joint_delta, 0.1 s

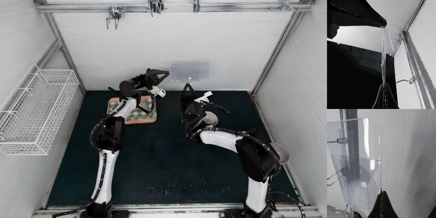R joints 38 111 71 55 40 75, 488 -61 312, 98 -6 21, 20 -9 -98, 2. L joints -12 143 122 78 66 111, 515 39 364, 3 -94 34, 97 -5 -23, 1. Camera -129 61 886, 64 -1 -77, -1 -100 0

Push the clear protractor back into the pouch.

R501506486542494517498 L501506497540511515499
